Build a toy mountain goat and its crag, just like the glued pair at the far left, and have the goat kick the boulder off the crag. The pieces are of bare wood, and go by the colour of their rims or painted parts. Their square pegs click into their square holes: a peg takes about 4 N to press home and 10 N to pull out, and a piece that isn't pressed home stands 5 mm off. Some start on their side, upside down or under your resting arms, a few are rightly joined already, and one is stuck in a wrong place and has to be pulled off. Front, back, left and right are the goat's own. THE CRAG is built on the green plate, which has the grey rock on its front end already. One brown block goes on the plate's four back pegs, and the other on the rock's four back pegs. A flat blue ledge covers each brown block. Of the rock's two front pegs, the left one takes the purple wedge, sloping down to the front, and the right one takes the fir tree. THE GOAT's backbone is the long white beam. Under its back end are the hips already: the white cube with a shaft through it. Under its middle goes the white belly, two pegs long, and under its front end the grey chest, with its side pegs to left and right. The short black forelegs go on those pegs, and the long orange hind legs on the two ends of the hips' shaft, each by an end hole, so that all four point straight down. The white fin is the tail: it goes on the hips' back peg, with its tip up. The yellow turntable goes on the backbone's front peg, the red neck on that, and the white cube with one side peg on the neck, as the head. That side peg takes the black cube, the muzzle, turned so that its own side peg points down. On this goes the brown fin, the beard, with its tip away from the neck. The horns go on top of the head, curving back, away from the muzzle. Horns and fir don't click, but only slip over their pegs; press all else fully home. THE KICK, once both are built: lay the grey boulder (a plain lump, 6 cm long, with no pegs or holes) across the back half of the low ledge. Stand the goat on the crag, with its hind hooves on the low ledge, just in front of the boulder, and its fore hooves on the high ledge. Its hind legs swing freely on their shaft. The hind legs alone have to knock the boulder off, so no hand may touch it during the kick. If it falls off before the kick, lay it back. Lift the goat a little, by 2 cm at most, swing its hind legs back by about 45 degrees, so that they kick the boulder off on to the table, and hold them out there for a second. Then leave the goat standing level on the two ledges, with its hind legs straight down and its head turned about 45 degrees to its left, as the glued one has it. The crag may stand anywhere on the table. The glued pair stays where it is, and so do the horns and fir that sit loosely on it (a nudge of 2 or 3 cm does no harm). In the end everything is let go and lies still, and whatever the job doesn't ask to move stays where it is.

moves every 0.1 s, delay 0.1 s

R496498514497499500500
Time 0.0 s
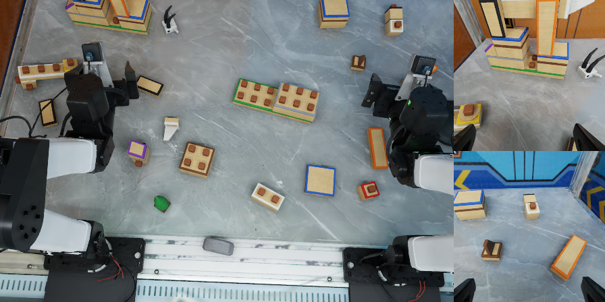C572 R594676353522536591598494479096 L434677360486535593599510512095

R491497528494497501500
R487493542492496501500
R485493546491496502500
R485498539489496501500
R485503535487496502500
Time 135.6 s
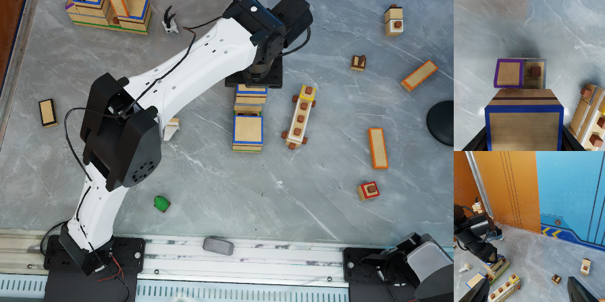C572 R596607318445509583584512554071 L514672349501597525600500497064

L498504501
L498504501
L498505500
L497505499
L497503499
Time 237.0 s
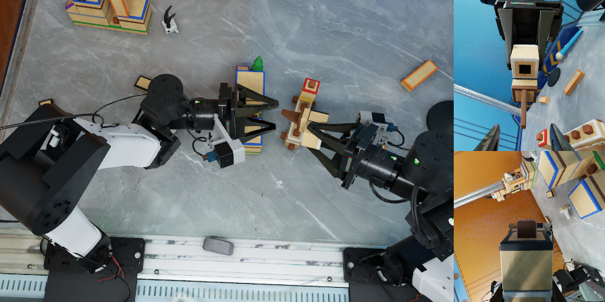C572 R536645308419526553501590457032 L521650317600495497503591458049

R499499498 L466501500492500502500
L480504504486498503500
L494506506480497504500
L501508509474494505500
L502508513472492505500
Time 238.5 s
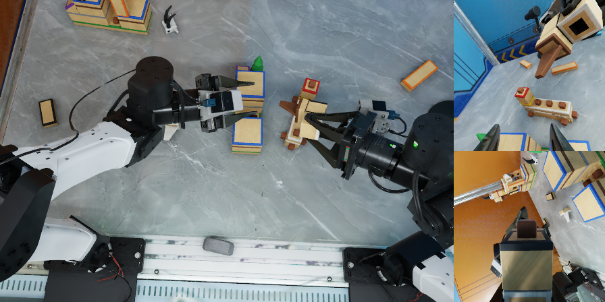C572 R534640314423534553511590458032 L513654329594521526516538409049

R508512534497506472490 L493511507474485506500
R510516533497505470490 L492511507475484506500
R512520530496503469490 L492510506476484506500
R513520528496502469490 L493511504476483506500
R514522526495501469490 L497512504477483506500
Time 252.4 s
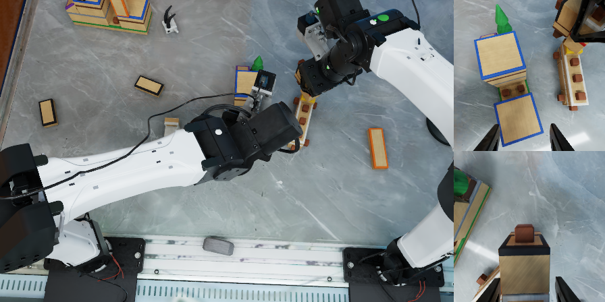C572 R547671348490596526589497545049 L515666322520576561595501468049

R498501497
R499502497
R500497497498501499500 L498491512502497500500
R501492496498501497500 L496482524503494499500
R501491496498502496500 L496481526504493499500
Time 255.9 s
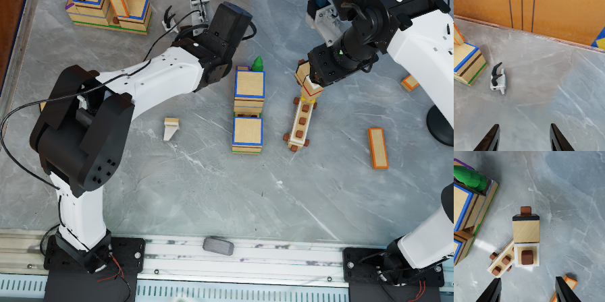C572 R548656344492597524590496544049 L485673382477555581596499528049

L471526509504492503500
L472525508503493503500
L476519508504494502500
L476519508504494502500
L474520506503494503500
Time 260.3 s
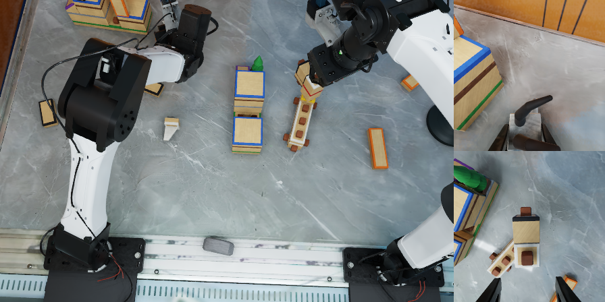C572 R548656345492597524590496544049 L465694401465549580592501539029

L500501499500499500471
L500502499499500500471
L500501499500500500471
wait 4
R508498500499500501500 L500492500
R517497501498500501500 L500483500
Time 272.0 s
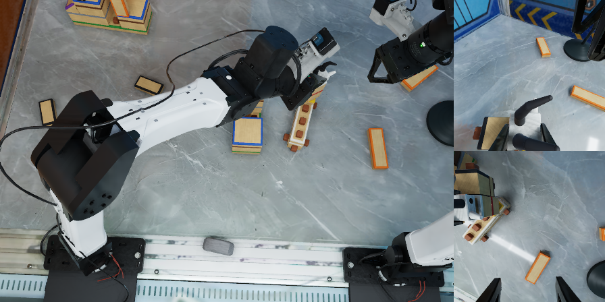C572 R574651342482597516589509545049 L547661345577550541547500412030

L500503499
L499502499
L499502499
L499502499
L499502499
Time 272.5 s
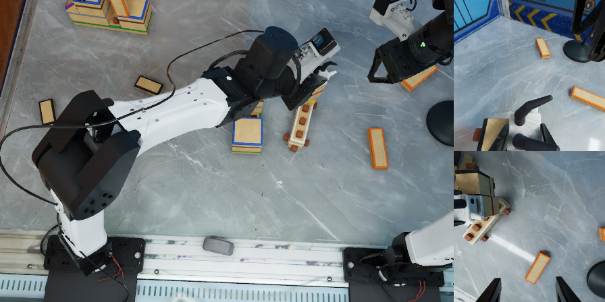C572 R574651342482597516589509545049 L547661345577549541547500412030

L499502499
L499502499
L499497500
L500492500500500500490
L500492499
L500492498499500502490
L500493498
L499495499
L499495500
L499495500
L499495500
L499495501
L499495500
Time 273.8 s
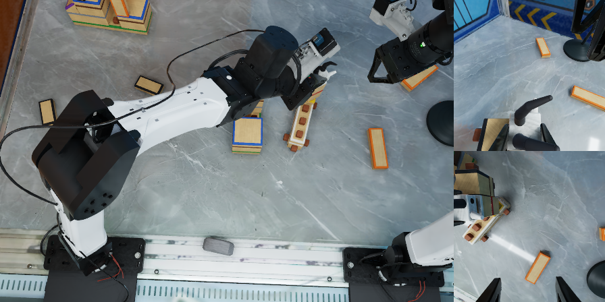C572 R574651342482597516589509545049 L547661345577550541547500412030

L499495501
L499495500
L499495501
L500495500
L500495501
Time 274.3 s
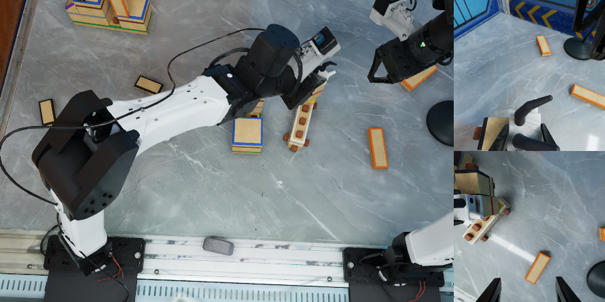C572 R574651342482597516589509545049 L547661345576551540547500412030

L500495500
L500495501
L500495501
L500497501502499499490
L500498500502499498490
L499500500
L499503499501499499490
L499502500
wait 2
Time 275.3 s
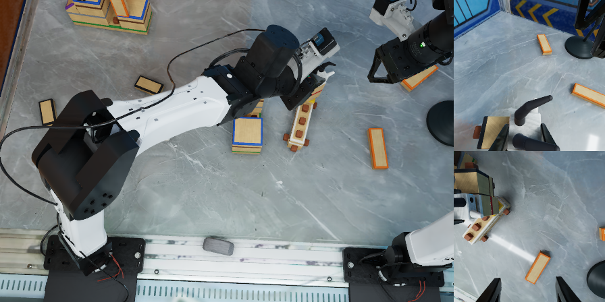C572 R574651342482597516589509545049 L547661345575552541548500412030

hold
L499502501501499498490
L500502502502500497490
L500502502502500497490
L501503501
L501502500
hold
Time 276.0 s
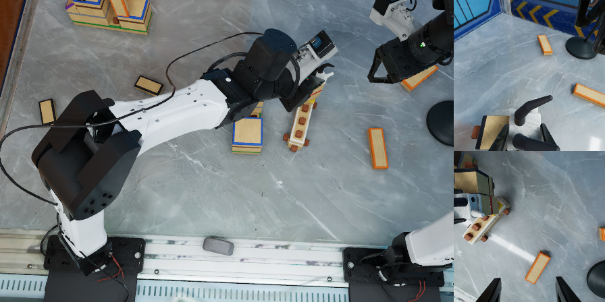C572 R574651342482597516589509545049 L546662345576550542548501412030

hold
hold
hold
hold
hold
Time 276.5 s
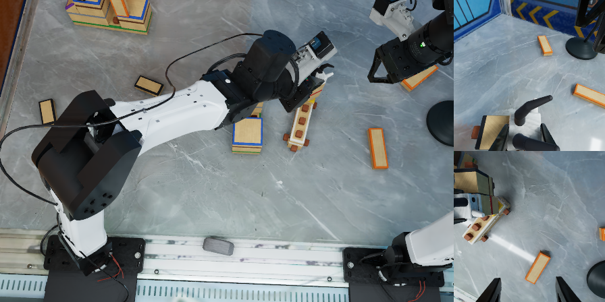C572 R574651342482597516589509545049 L546663345576549542548501412030

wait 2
L501499500
L500497500500500500490
L500497500500500500518
L501497500500500500518
L500497500500500500517
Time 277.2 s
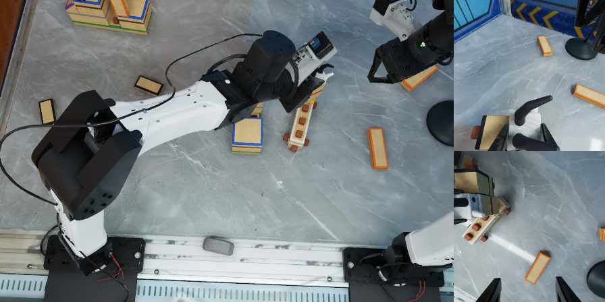C572 R574651342482597516589509545049 L546663345576549542548501412046

L500497500
L500497501
L500497501
R506507506501505498500 L496495499
R511513512502511495500 L493493497
R517522519504517493500 L488490493
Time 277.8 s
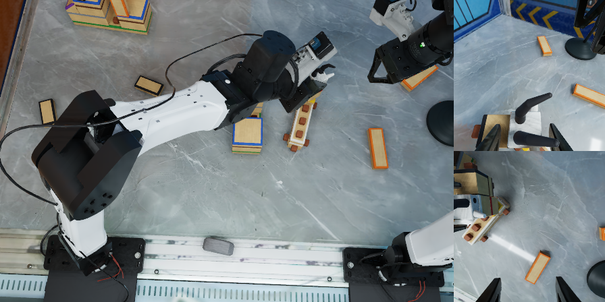C572 R574653342484597516590508543049 L546662345577549542548501412047

R522525526506522491500 L484489491
R524526530508525491500 L479488489
R526525533510527491500 L475489488
R527524532512527491500 L472486487
R528523532513528491500 L472481487
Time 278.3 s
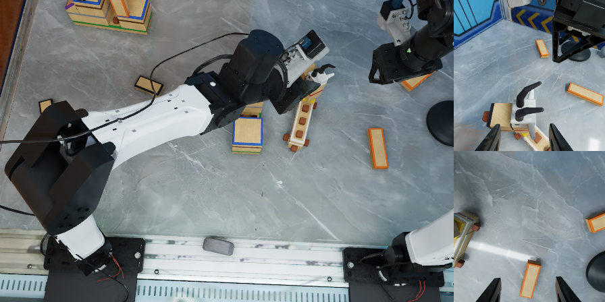C572 R581664348499598522598497518049 L540655341577547542548500412047

R528521530514528492500 L476477488
R528518530515528492500 L479478489499500503500
R528517528516528493500 L483484491498500504500
R528515527517528493500 L485487493498500504500
R529514525517528493500 L488488496498500504500
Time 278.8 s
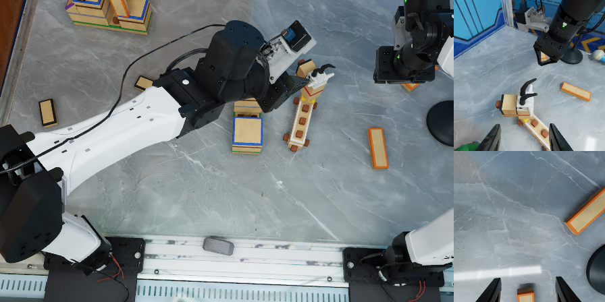C572 R589674353516594530598487487049 L533645337577547543548500412047

R529512524518528493500 L491484498
R529511522519528494500 L494486499
R529510520520528494500 L495491500
R529508518520528494500 L496496500
R529506517521527494500 L497496501
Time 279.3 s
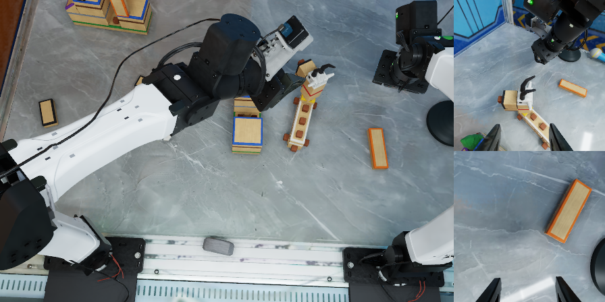C572 R596682356533587536589485456049 L531643336576549542548500412047

R529504515522527494500 L497495502
R529502512522526495500 L498495502
R524498512518520496500 L498494502
R522496511518519496500 L499495501
R520496510517517496500 L499496500
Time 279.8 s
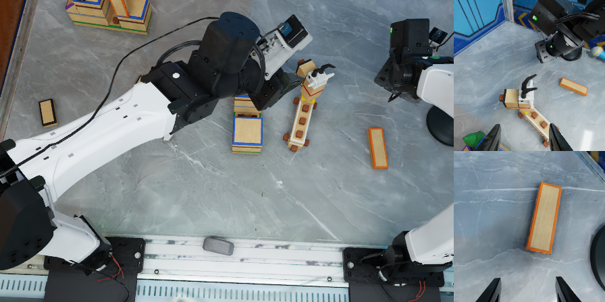C572 R603686357546579541574491434049 L530642336576550542548500412047

R519498507515516496500
R517499507512512496500
R516498509510510497500
R516498509509508497500
R516499509508508497500
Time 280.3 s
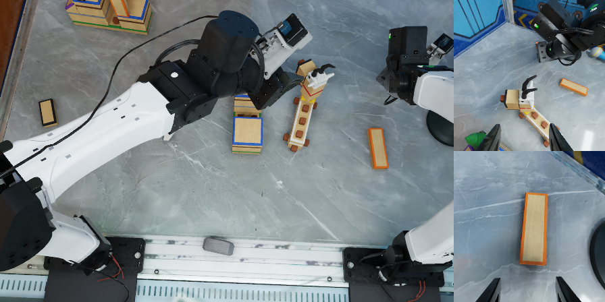C572 R606688358552574543566497425049 L530641336576549542548501412047

R515500507507507497500
R513499506506506497500
R511497505505504497500
R509495504504504497500
R508495504504504497500
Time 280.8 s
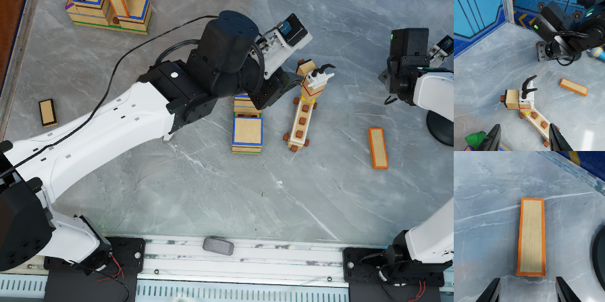C572 R608689359553573543564499423049 L530641336576549542548501412047

R508496503503503497500
R508496503503503497500
R507496503503503497500
R506497502502502498500
R503498501
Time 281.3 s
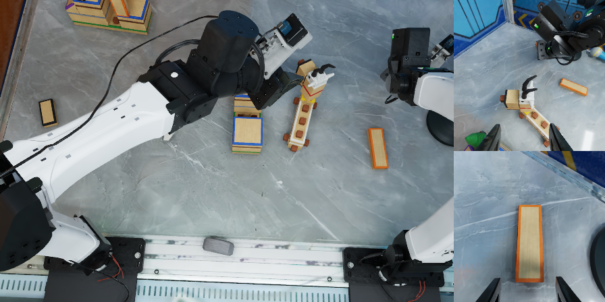C572 R610688360556571543562499421049 L530641336576549542548501412047

hold
hold
hold
hold
R504507504
R508512507500501500500
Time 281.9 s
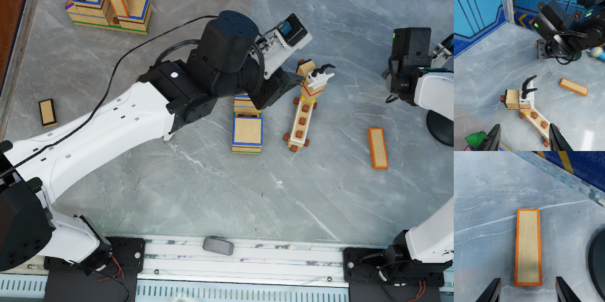C572 R610688360557570544561500421049 L530641336576549542548501412047

R509513508
R508510509
R506504512
R504502513
R502501513
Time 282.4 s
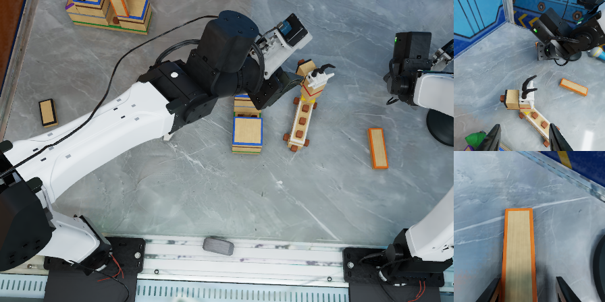C572 R614694360558570540559498419049 L530641336576549542548501412047

R502500513502498501500
R502499514502497501500
R502499514502497501500
R502500514502497501500
R499500513501497502500
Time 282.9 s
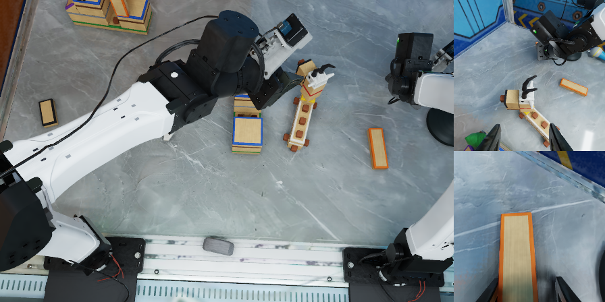C572 R617695362559570541558498419049 L530641336576549542548501412047

R498500511501497502500
R496500508500497502500
R496500506500497502500
R496500506500497502500
R496500506500497502500
R496500506500497502500
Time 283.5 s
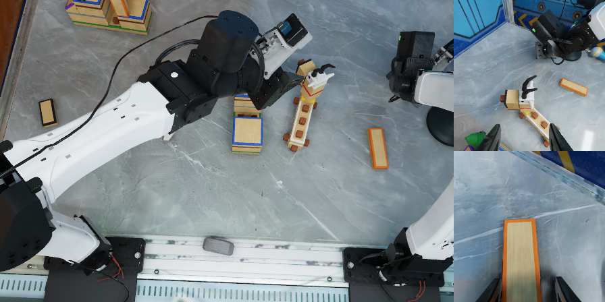C572 R617696364559569542559499419049 L530641336576549542548501412047

R497500504
R498500502
hold
hold
hold
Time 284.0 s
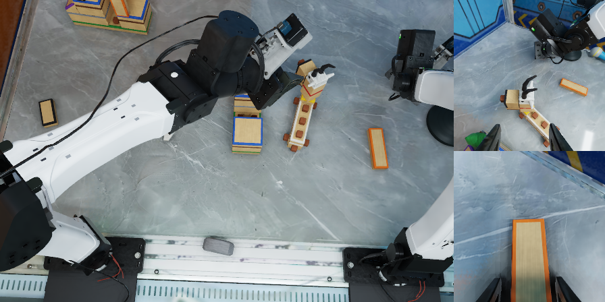C572 R616696365557570543561500421049 L530641336576549542548501412047

R501500499500500500460
R500499499500500500460
R500500498499501500469
R501500498499501500469
R501500498499501500469
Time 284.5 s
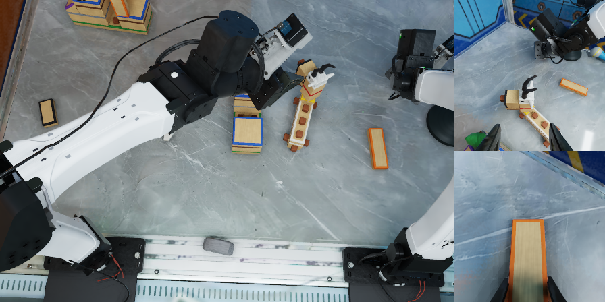C572 R616695365556570543561500421032 L530641336576549542548501412047

hold
hold
hold
hold
R497492500 L494497505500498499500
R494483502500500500490 L487493510500497499500
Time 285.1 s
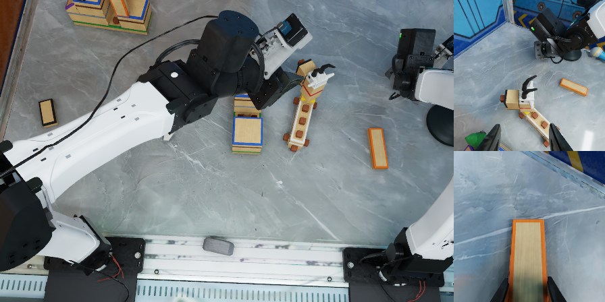C572 R616695365556571543561499421032 L530641337576549542548501412047

R490469504 L480488515501495499500
R487456506 L475485516501494499500
R489455507504499499490 L482487509500496500500
R487450507505499499490 L483489506499496501500
R488450504503500499490 L483493506499496501500
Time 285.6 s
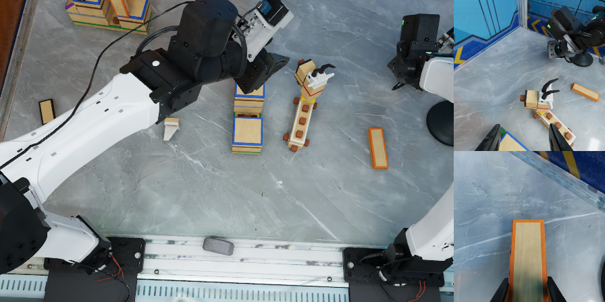C572 R614686366555572541561499421032 L523636344574547549555501416047

R486446504 L478494508498495502500
R480444501503498498490 L477494508498495502500
R474446495503496498490 L478493507498496501500
R471452490502495498490 L481493505499496501500
R468458487502493498490 L483495503499497501500
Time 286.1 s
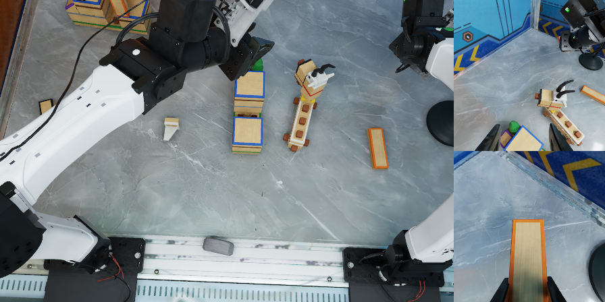C572 R606671367553573543564499423032 L514633349570547554561501421047

R466463485503492498490 L485495502499497501500
R464465482503491498490 L485496502498497502500
R463468479503491499490 L486496502498498502500
R464472476503491499490 L487496502499498501500
R465476474502490498490 L488498500499498501500
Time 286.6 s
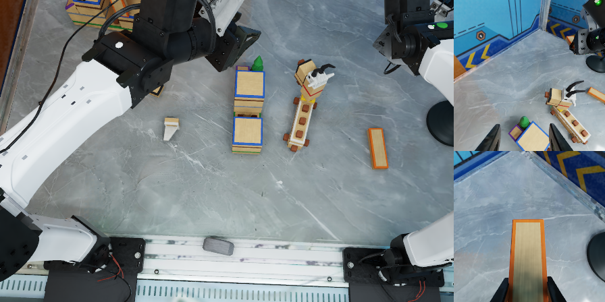C572 R591660362547572551574500433032 L509630351567547557565500424047

R467479471502490498490 L493500498
R468479469502490498490 L496502497
R469479468502490498490 L498504497
R471479466502489499490 L498504497
R473481465502489499490 L498504497
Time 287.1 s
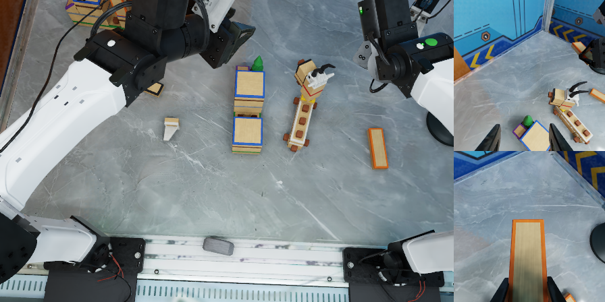C572 R576652352538572558584499445032 L507629352566547558566501425047

R475483463501489499490 L498504497
R476484462501488499490 L499503498
R478485460501488498490 L499502498
R480486459501488498490 L499502499
R489490471502492499490
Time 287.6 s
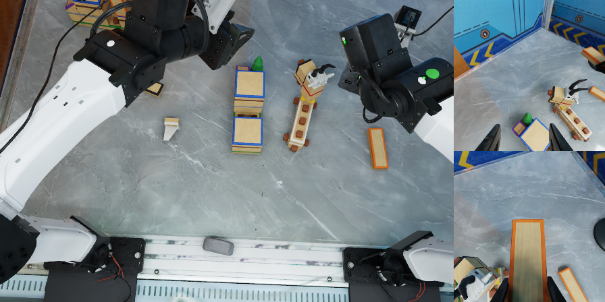C572 R564646338527572564592499461032 L507630351566548558566500425047

R492491470502492499490
R492493466501490498490
R488491459501488498490
R491491470502491499490
R487496475502492499490
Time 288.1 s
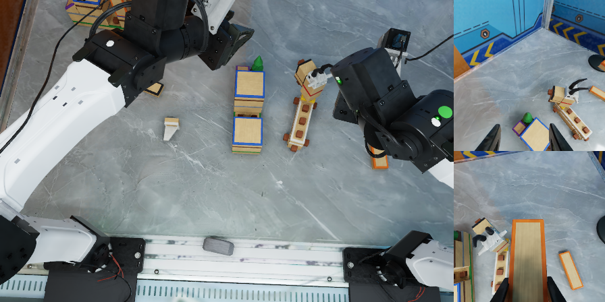C572 R557642325517572567597499477032 L507630351566548558566501425047

R480501477501492499490
R474503475500491499490
R468504482501493500490
R466507492
R461508499502500500490
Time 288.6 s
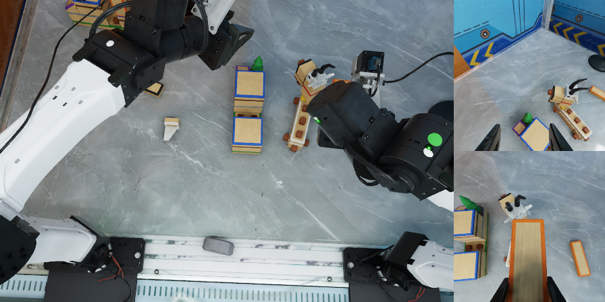C572 R547645317510574566599497488032 L507630351566548558566501425047

R471501502503501502490
R471498501505502503490
R468498499505501504490
R459503498505500503490
R457508494504500503490
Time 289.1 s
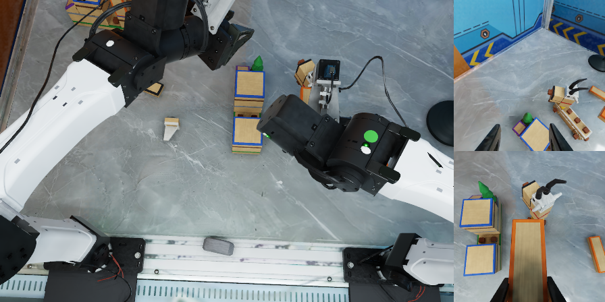C572 R533650316510575565599495490032 L507630351566548558566501425047

R458509493505500504490
R457507492506501505490
R458508491506500505490
R458509489507500505490
R460510488506500505490
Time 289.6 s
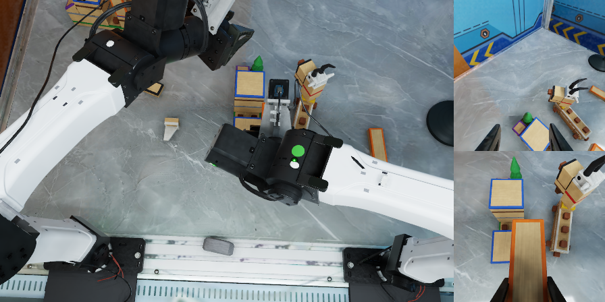C572 R517658312509575565600494493032 L507630351566548558566500425047

R471503493506501504490
R472504492506501505490
R471506488507501504490
R466512483506500504490
R473508487505499503490
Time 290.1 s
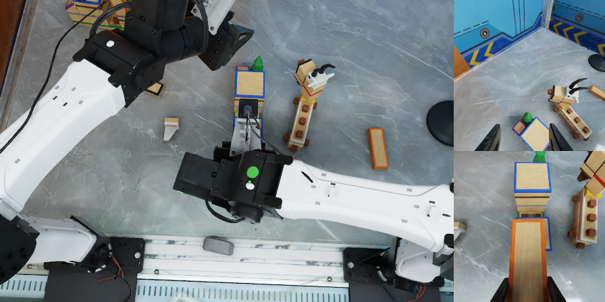C572 R505665306508574567600496494032 L507630351566548558566500425047

R476509487505500504490
R475510486506500504490
R470515482507499504490
R471525479506498503490
R475529481506498503490
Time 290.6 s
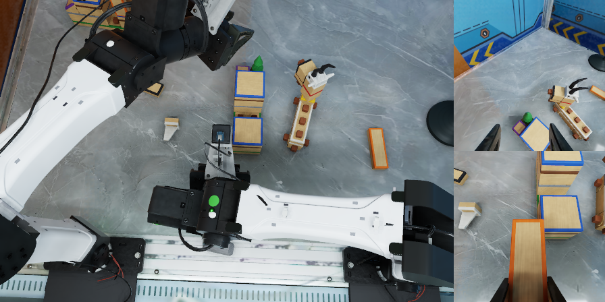C572 R496673299505573569600496496032 L507630351566548558566500425047

R479530486506500504490
R485530492506500504490
R491529496505500504490
R496525499505500503490
R497522500504500502490
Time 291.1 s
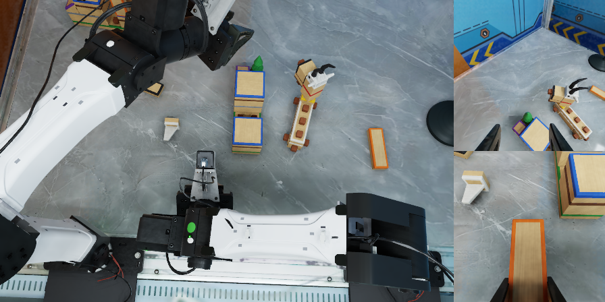C572 R491686295504572570600499496032 L507630351566548558566500425047

R497515500504500502490
R499513500504499501490
R500511500504499500490
R501512500504499500490
R501512499504499499490
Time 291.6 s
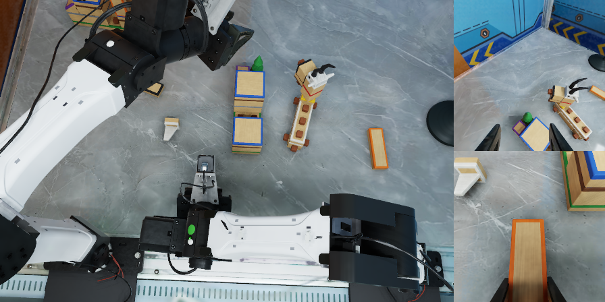C572 R489691296502571570600501496032 L507630351566548558566500425047

R503512499504499499490
R502511499504499499490
R503510499504499499490
R502507499504499499490
R503504499504499499490
